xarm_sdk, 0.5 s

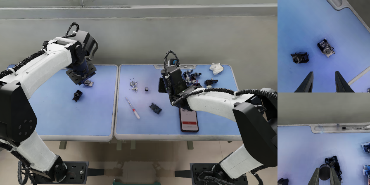R 397 -128 48, 74 6 -67, 0 -100 -8, 18. L 376 247 91, 18 18 -97, 70 -71 0, 36. Camera 2 -1 703, 45 1 -89, 1 -100 0
right.set_servo_cartesian([397.1, -127.8, 48.4, -173.3, -47.5, -4.6])
right.set_gripper_position(162)
left.set_servo_cartesian([375.9, 247.2, 91.1, -179.9, -14.3, 44.6])
left.set_gripper_position(329)

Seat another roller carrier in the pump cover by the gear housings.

right.set_servo_cartesian([400.1, -133.8, 55.3, -171.7, -50.1, -5.0])
right.set_gripper_position(36)
left.set_gripper_position(335)
